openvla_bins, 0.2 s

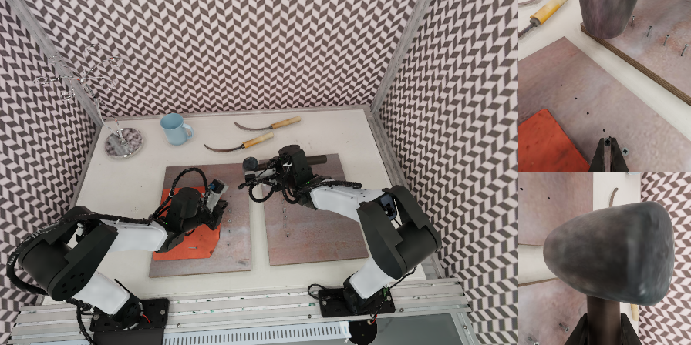R 28 -18 877, -46 -26 85, -9 -94 -33, 24. L -112 102 877, 57 -21 79, 74 54 -39, 5. Camera 847, -1 -54 -84

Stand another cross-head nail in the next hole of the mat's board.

128 128 128 128 128 128 0 131 125 133 126 127 129 0
